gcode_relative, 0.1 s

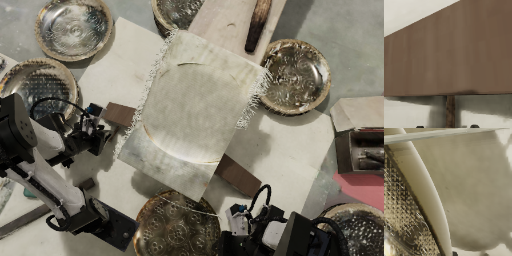R 74 -120 72, -39 47 -79, 14 -82 -56, 5. L 218 341 55, 62 -16 -76, -4 -98 18, 34. Camera 155 2 1039, 20 10 -98, 47 -88 0

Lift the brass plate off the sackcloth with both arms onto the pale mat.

T1 G91 G1 X-0.6 Y0.0 Z-3.8 A0.0 B0.0 C0.0 S0.0
T2 G91 G1 X0.0 Y0.0 Z0.0 A0.0 B0.0 C0.0 S34.7
